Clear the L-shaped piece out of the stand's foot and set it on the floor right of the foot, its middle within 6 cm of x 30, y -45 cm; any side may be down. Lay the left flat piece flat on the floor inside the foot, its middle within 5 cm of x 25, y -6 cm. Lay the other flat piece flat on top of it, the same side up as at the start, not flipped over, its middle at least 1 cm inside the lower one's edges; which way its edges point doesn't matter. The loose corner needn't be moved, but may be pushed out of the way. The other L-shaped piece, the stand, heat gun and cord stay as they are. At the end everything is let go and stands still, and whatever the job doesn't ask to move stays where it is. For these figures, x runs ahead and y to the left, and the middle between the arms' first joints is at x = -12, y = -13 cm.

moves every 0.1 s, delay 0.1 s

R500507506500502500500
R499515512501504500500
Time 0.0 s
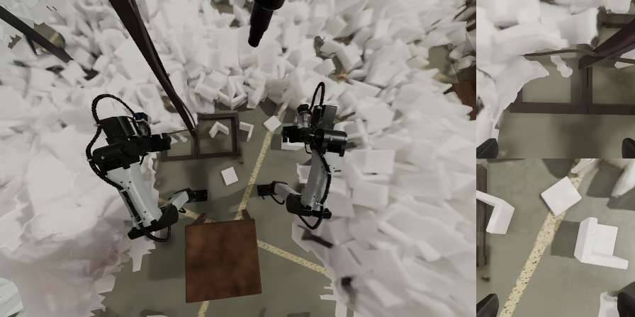C580 R566649311496590544600501508094 L411646297494589545599500512094

R499531525502511501500
R497541536504517501500
R498549550508527501500
R500553560512535500500
R502557567514542500500
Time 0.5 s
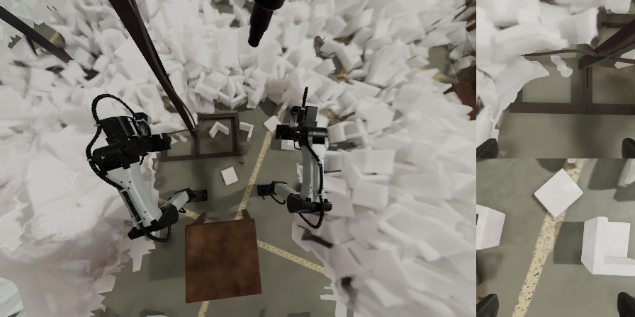C580 R564666319501591541600502493094 L411646297494589545599500512094

R503557570516547499500
R505554571518549498500
R505554570519549497500
R506550562518543496500
R506545554516537496500
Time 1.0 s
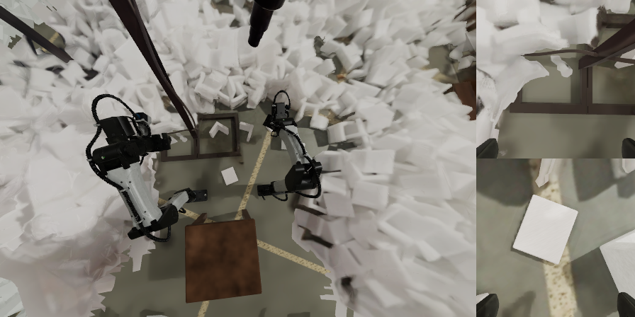C580 R564695340526588539584500446094 L411646297494589545599500512094

R506530544516528497500
R504518538515521497500
R503510525513513497500
R501509518509508497500
R501507512507505498500
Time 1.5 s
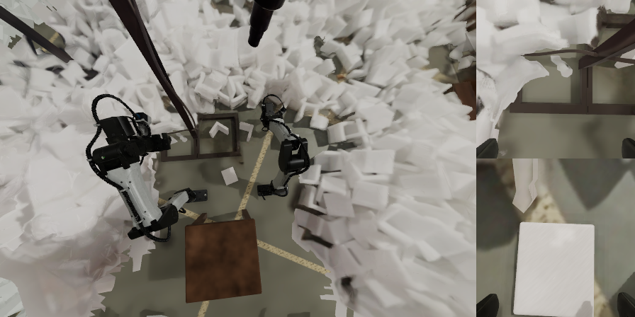C580 R566711351539584538566504425094 L411646297494589545599500512094

R501509507504503498500
R501508503502502497500
R502508500501502497500
R502508498499502497500
R502508497499502497500
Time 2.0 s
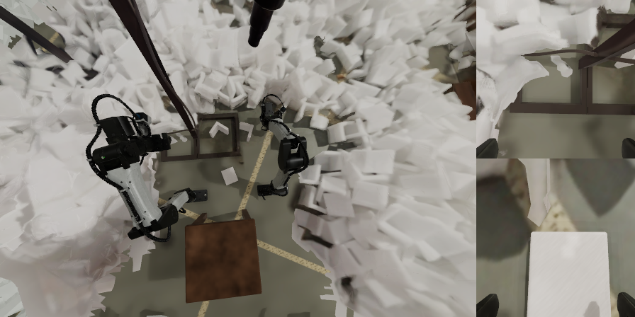C580 R565712354539582542564509424094 L411646297494589545599500512094

R502507497499502497500
R502506497499501497500
R501506497499501497500
R500504498
R500502499
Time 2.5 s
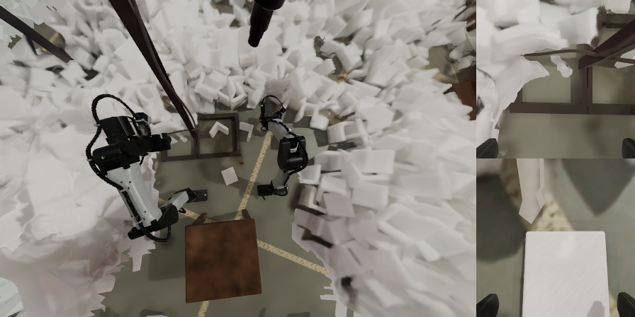C580 R566714354541581541564507423094 L411646297494589545599500512094

hold
hold
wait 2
R501501499
R501504498499500500500
R501507497498500500500
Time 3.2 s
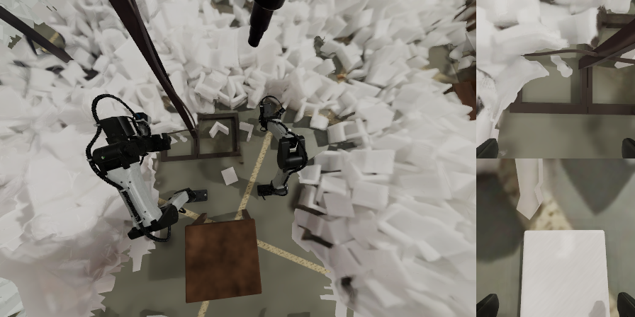C580 R566714354542581541564506423094 L411646297494589545599500512094

R502509497497500500500
R502513497496501500500
R502515496495500500500
R502515496496500500500
R502513497496500500500
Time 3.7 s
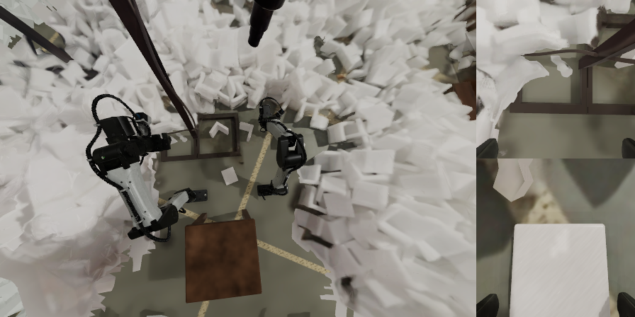C580 R566718352543582538563503423094 L411646297494589545599500512094

R501511497497500500500
R502510497497500500500
R501506498
R501503499
R501502499
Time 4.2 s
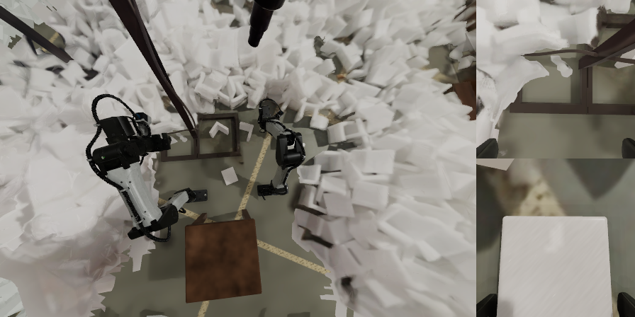C580 R566722351543583535563500423094 L411646297494589545599500512094

R501503499
R501502499
R501502499
R501502499
R501502499
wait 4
R500500500499500500479
R499500500499500500479
R499500500499500500489
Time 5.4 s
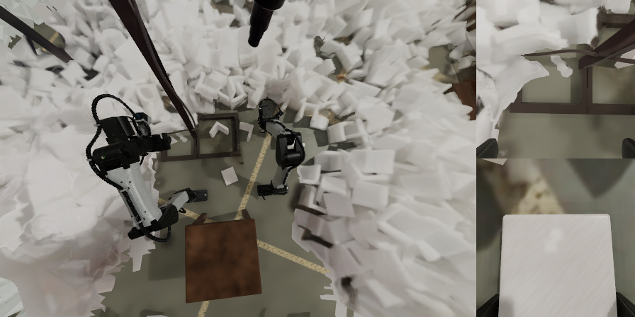C580 R566722351543583535563500423083 L411646297494589545599500512094

R500500500499500500494
R500499500500500500494
R500499501500500500494
R499498501500500500504
hold
R500498502
R500498502
R500498502
R500498501
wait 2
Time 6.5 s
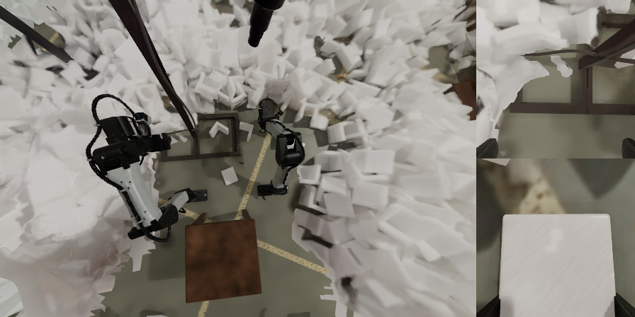C580 R566722352543583535563500423080 L411646297494589545599500512094

hold
R500490500
R500481500
R496470491501497500500
R493461482501493500500
R486460460502481501500
R477465441502470501500
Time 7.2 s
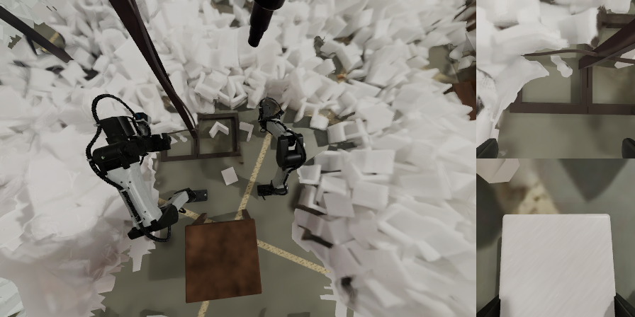C580 R566717349543583535565498424080 L411646297494589545599500512094

R470480432502459501500
R465489441504453503500
R463495447506450503500
R462497448507449504500
R461499451507452504500
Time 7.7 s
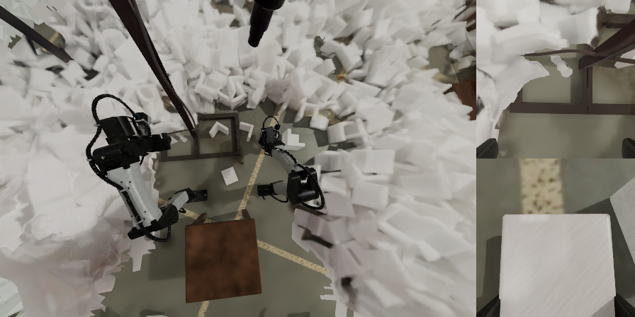C580 R558713318523586545592496461080 L411646297494589545599500512094

R463502454507457504500
R468507466506468504500
R474512474505477503500
R481513488505486503500
R486511497506491504500
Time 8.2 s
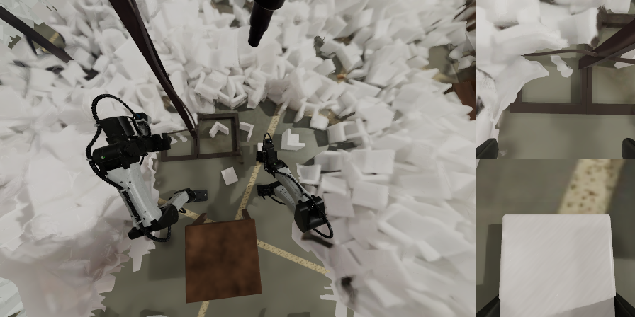C580 R548717301501586550600498501080 L411646297494589545599500512094

R489507504507495505500
R490507507507495505500
R490508506506496504500
R491508505506496504500
R491504505506496504500
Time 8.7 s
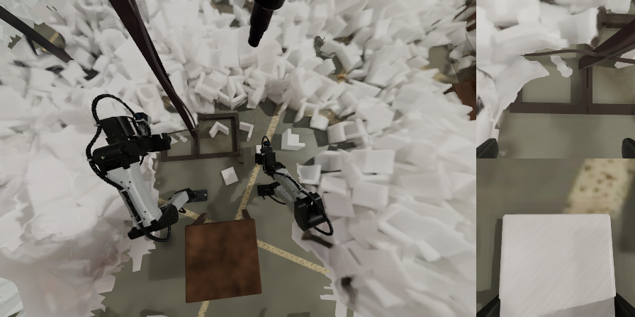C580 R547722300499586551600498504080 L411646297494589545599500512094

R492501504506496504500
R492500502504496503500
R493500501504496503500
R493500501504496503500
R493500501504496503500
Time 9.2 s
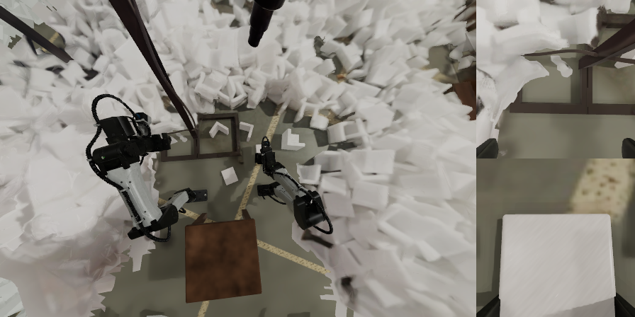C580 R547722300499585553600499504080 L411646297494589545599500512094

R493499501503497503500
R494499501502497502500
R495498500501498502500
R497499500
hold
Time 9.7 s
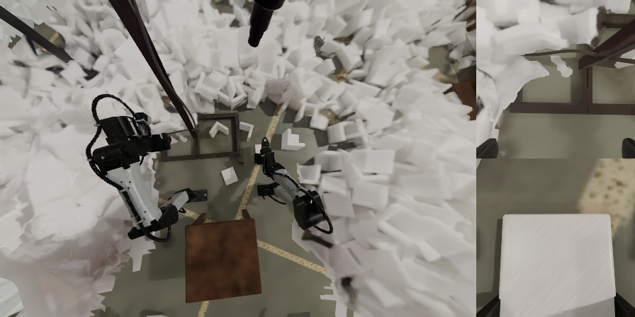C580 R546722301496584555600500507080 L411646297494589545599500512094

hold
hold
hold
R500496502502500500515
R500494503503500501515
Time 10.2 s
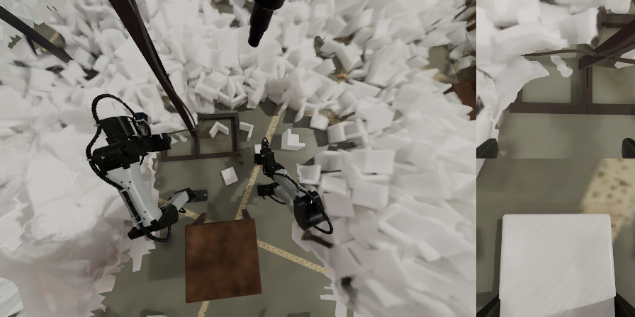C580 R545722301495584555600501507082 L411646297494589545599500512094

R499485507507500502510
R498479510510501503500
R499469508508501503500
R500464505504501501500
R492459507498497499500
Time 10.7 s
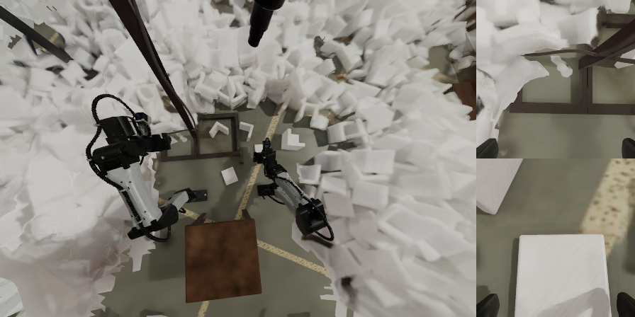C580 R544715303491577563600505508093 L411646297494589545599500512094

R483454512494494498500
R465460520488484496500
R452471523482476493500
R444484526478469490500
R442490524477465488500
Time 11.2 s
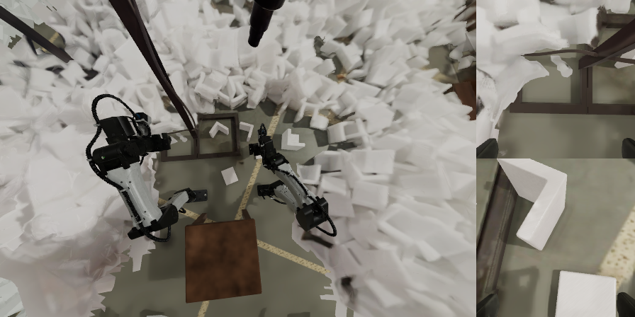C580 R531697314483581556597504524093 L411646297494589545599500512094

R443489523478463487500
R443489522478461486500
R443493521478461483500
R444497518478461481500
R450504513480467481500
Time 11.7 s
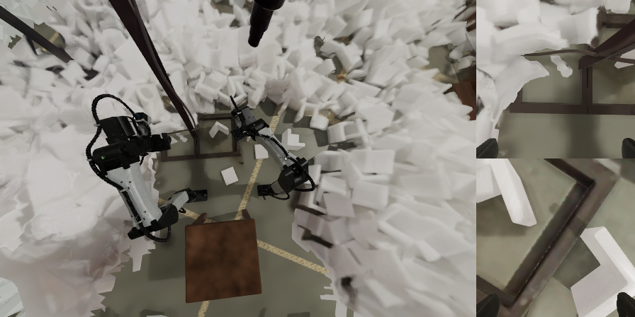C580 R502690332475592529576500565093 L411646297494589545599500512094

R459509507482472482500
R477518498484482484500
R489524493486490487500
R503528487487496489500
R508526488489499491500
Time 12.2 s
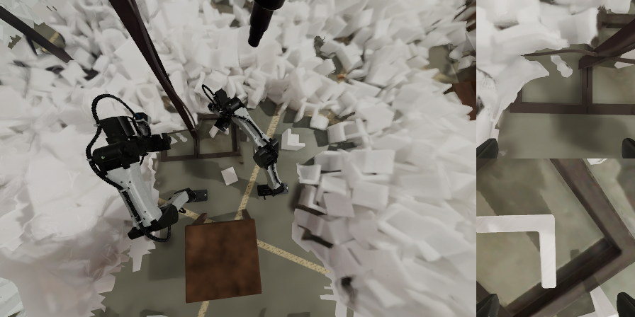C580 R482691340481597514554499584093 L411646297494589545599500512094

R509520490492500493500
R508516493494500495500
R507516493494500495500
R507516493494500495500
R508515493494500495500
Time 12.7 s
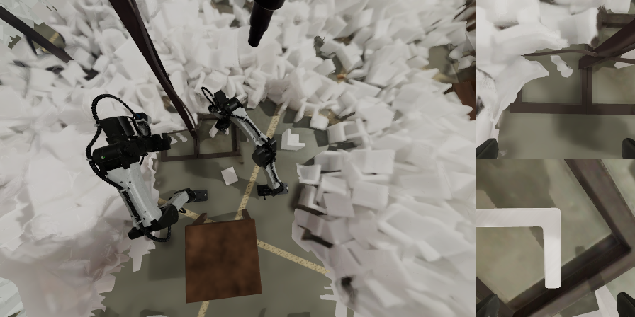C580 R482693339482598512554500584093 L411646297494589545599500512094

R508515493494500495500
R507514494494500495500
R506513495495500496500
R505509496496500497500
R502501499
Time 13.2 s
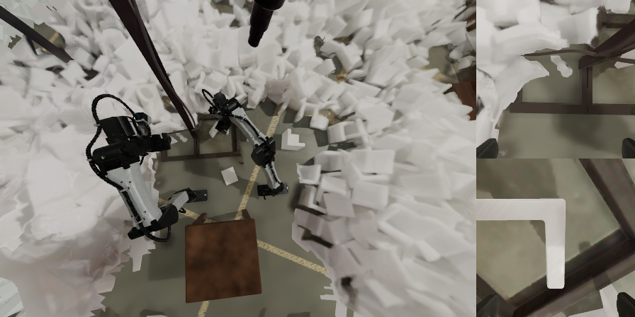C580 R484697338486599506554502584094 L411646297494589545599500512094

R501497501
R500496502
R500496503
R499496503
R499497503
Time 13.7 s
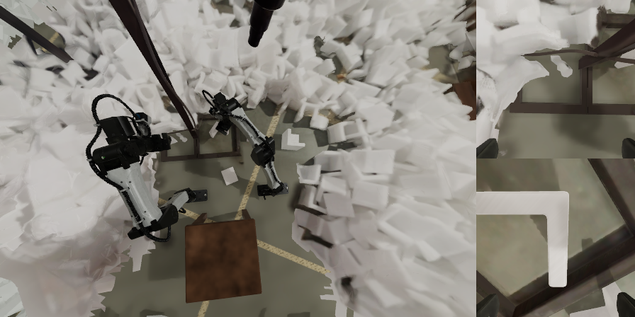C580 R484697337487599505554502584094 L411646297494589545599500512094

R499498502
hold
hold
hold
R498509501501500500460
R497519501501500500460
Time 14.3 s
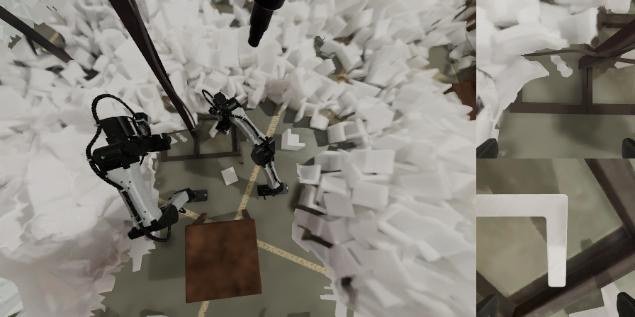C580 R484696337487599506554502584084 L411646297494589545599500512094

R496531502500500500478
R494536504
R491528507503500502500
R491523507503500502500
R492516506503500502500
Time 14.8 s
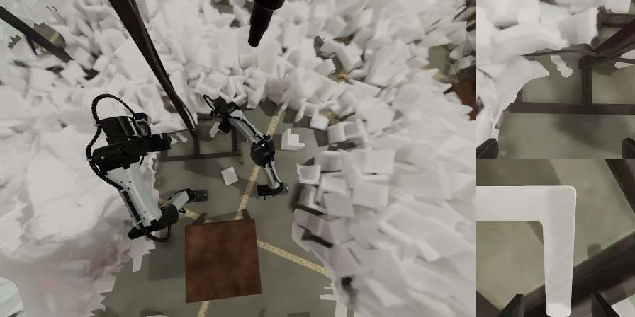C580 R484706337488599504554503584053 L411646297494589545599500512094

R494512503
R496511501
R497509500
R497508499
R498508499
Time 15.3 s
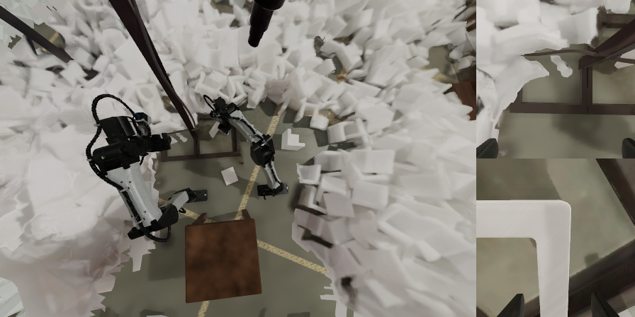C580 R483708338487599506554502584053 L411646297494589545599500512094

R498507499
R497503499
R497501499
hold
hold
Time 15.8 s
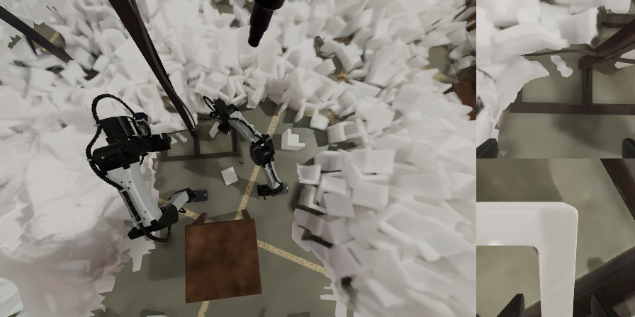C580 R482709338486599506553502585053 L411646297494589545599500512094

hold
hold
hold
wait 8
R501500500500501499460
R501500500500501499460
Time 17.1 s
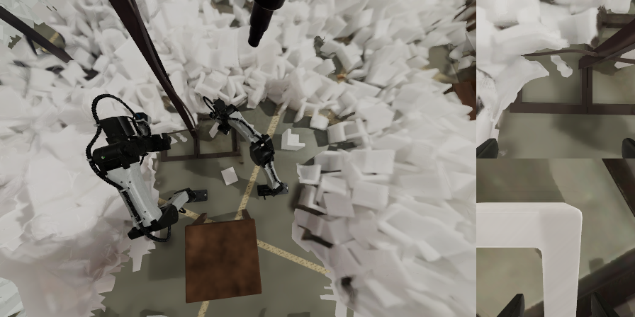C580 R482710338486599506553502584043 L411646297494589545599500512094

R501500500500500500476
R500500500500500500493
R500500500500500500493
R501499500500500500494
hold
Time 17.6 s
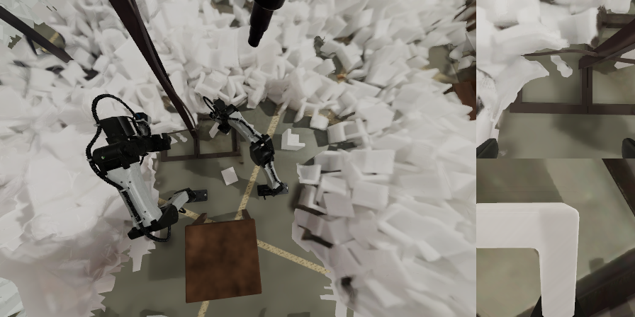C580 R482710338486599506554502584016 L411646297494589545599500512094

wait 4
R500491500
R500483500
R499464501
R499446502502501502490
R512437502504503503490
R528439498503505502490
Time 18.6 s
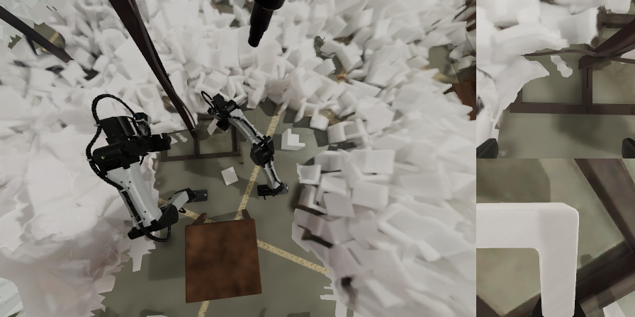C580 R480696341482598511554500584016 L411646297494589545599500512094

R551445496501507500490
R568434502503509501490
R579432506506509503490
R583441503506508502490
R582457499503507501490
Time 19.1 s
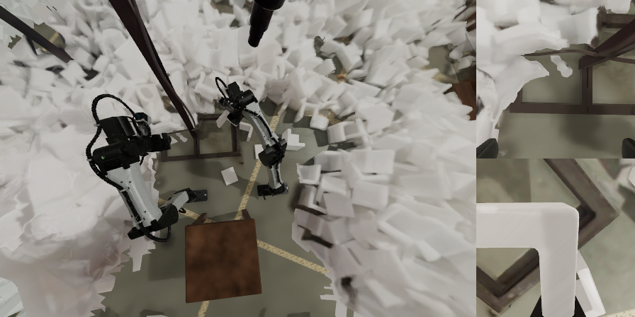C580 R505680343485598515565499576016 L410646297494589545599500512094

R579469499502506500490
R578482499500505499490
R578490498499505500490
R576498498498505500490
R573502499498504501490
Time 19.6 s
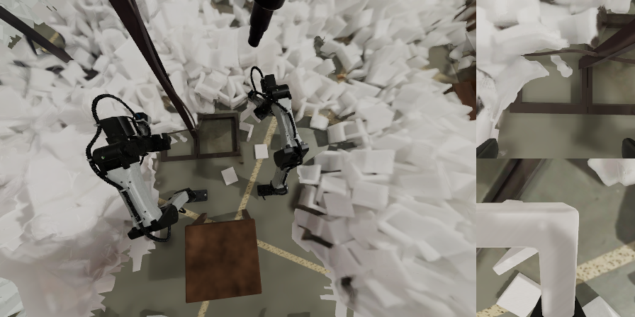C580 R536677346490598515575498566016 L410646297494589545599500512094

R569508500498503502490
R566513501498503503490
R558527503499502503490
R550541506501501503490
R529550508502500504490
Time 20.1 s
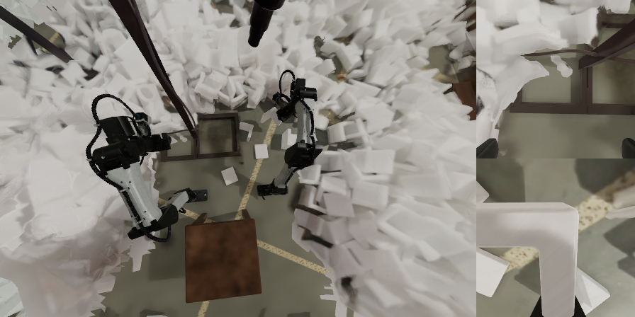C580 R567685345493599508583501556016 L410646297494589545599500512094

R514549512504499503490
R502537516507498503490
R498529517507498503490
R497520515507498503490
R497516513506498503490
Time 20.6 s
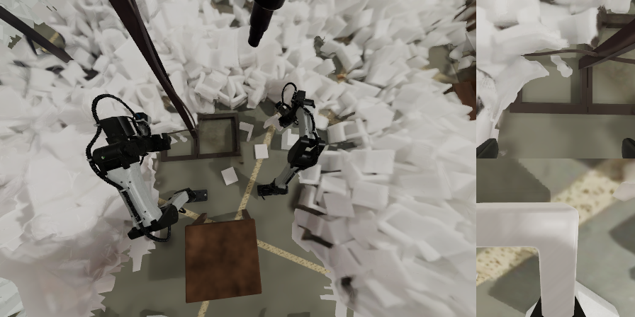C580 R574703344492599507584503554016 L410646297494589545599500512094

R497514510504498503490
R497512509504498503490
R496512508503498503490
R496513506502498503490
R496509506502498503490
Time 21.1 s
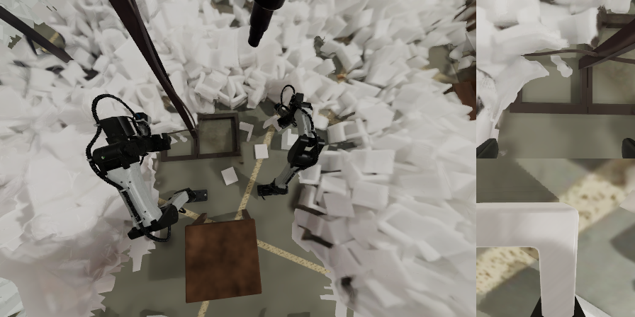C580 R574707345493599509584501554015 L410646297494589545599500512094

R496506505502498503490
R496504505502498503490
R496503504501498503490
R496503504501498503490
R496503504501498503490
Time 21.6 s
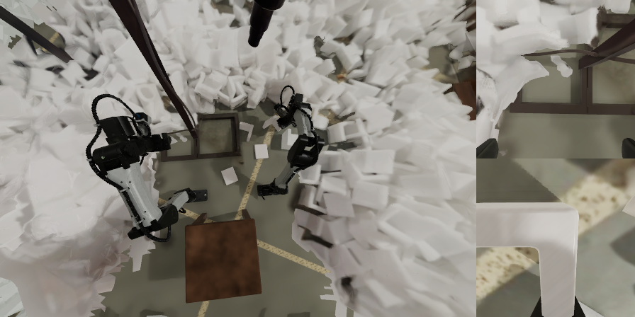C580 R574709346493599510584501554015 L410646297494589545599500512094

R497502504501498503490
R498500503501499502490
R498499502
R499499502
R500499502
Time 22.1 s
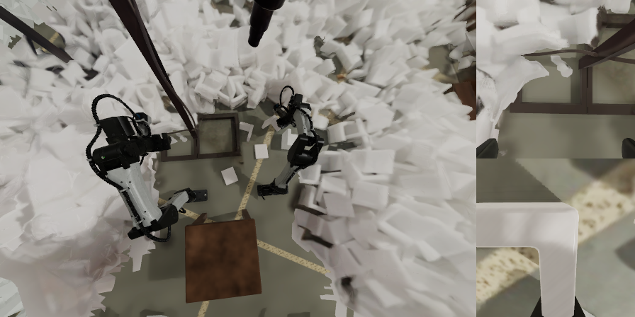C580 R573709346490599510583503555015 L410646297494589545599500512094

hold
hold
hold
R501498501
R501498501
R501498501
hold
R500498501
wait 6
R501499500500500500540
R501499500500500500540
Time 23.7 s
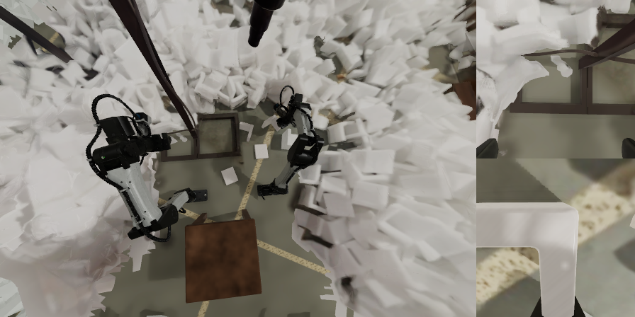C580 R573709347490599511583503555021 L410646297494589545599500512094

R501491500500500500540
R500483499500500500540
R499471495500500500534
R497462488498500501515
R484462472497500501500
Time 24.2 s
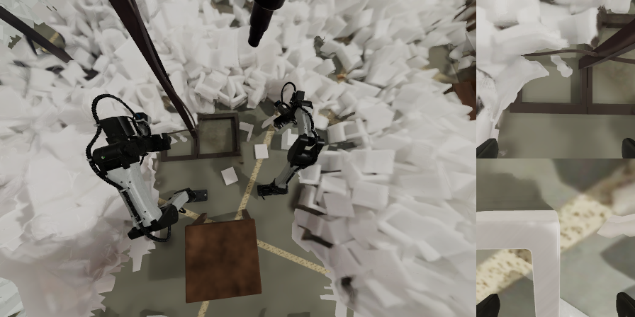C580 R574704350490599514583500555093 L410646297494589545599500512094

R471462459497501501500
R454468442497502502500
R440476432497503502500
R437486428497505503500
R439492431499508503500
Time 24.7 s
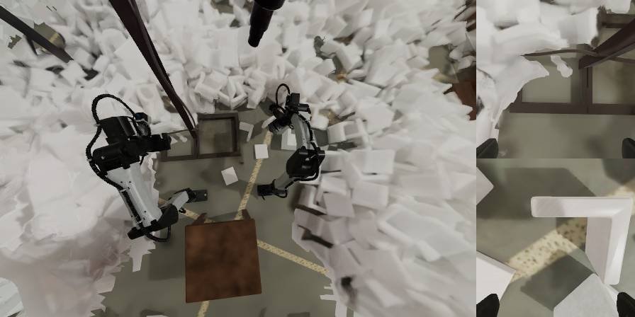C580 R556694331488599511582503557093 L410646297494589545599500512094

R443496436500510502500
R445496440501512502500
R446500443503513502500
R449505444503514502500
R450511444503514502500
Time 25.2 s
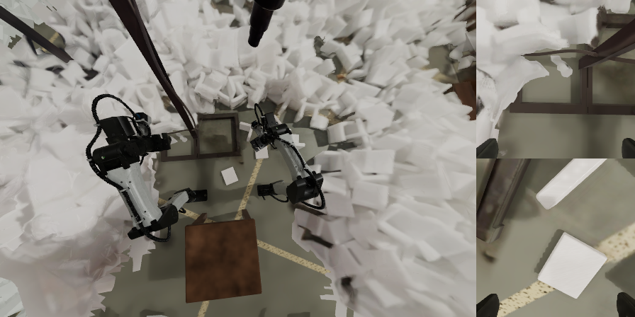C580 R530693305484598509584508554093 L410646297494589545599500512094

R451514447503515502500
R451516449503516502500
R452517451504517502500
R452519453505518503500
R452520454506518503500
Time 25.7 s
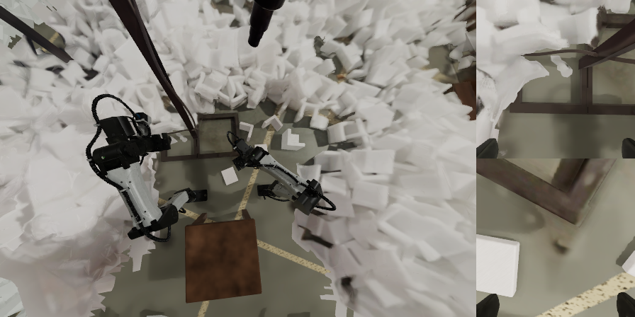C580 R508699282484598508585509551093 L410646297494589545599500512094

R458522462505517503500
R463526469505516502500
R475527481504515501500
R482525487505512501500
R492523497505510501500
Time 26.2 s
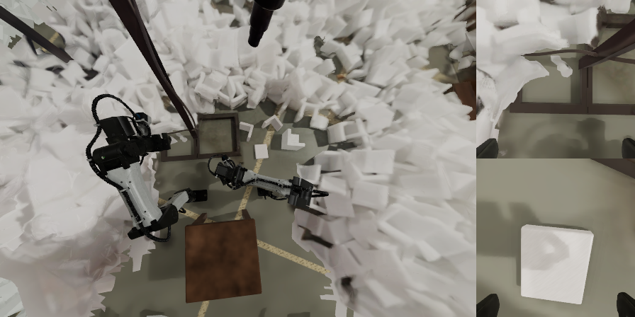C580 R491707265483598511589511544093 L410646297494589545599500512094

R499523501505508500500
R503520504505506500500
R505518505505504499500
R505512504505502499500
R505509504504502499500
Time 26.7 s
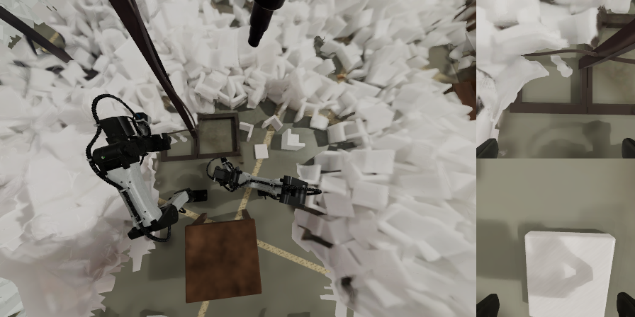C580 R488713264482598513592511538093 L410646297494589545599500512094

R507507504504502499500
R508507503504502498500
R509507503504502497500
R509507503504502497500
R508505502503501498500
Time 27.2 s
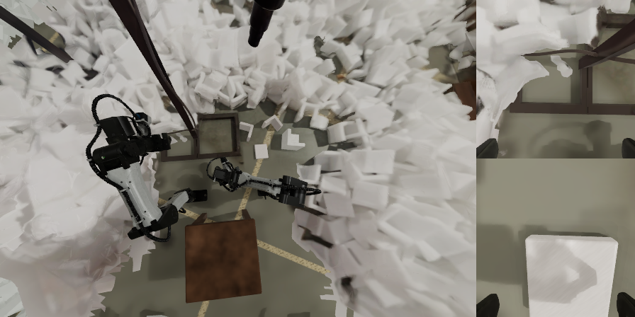C580 R488714264482597514592511537094 L410646297494589545599500512094

R505503502
R502500501
hold
hold
hold
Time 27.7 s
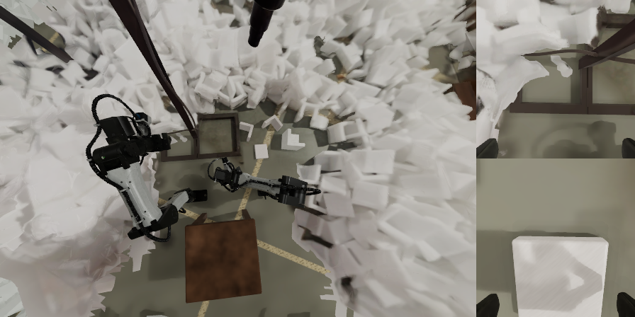C580 R490716265484597517593509537094 L410646297494589545599500512094

hold
R499501499
R498502498500500499500
R498506498499500498500
R499509498499500496500
R501513499498500495500
R501514499498500494500
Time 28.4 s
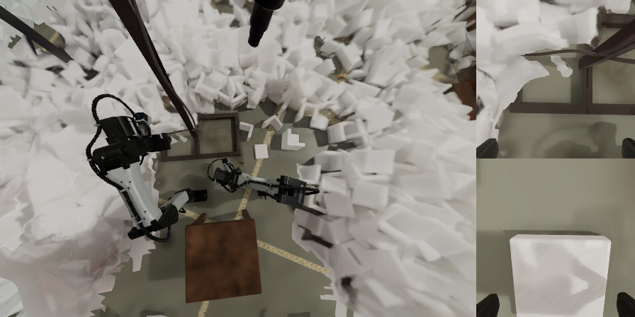C580 R490717264486598516593507537094 L410646297494589545599500512094

R501512499498500495500
R501512499498500495500
R500510499499500496500
R500509499499500496500
R499505499
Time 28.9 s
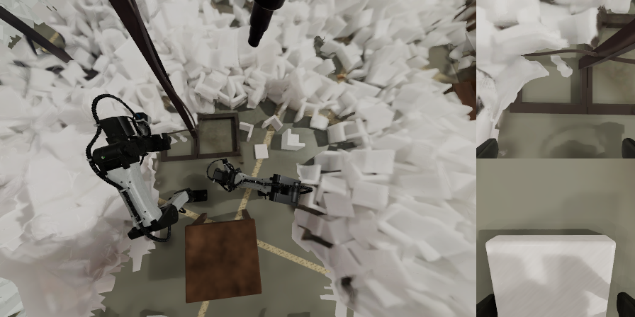C580 R492722263493599515593501537094 L410646297494589545599500512094

R498503500
R497501501
R497501501
R497501501
R497500501
R497500501
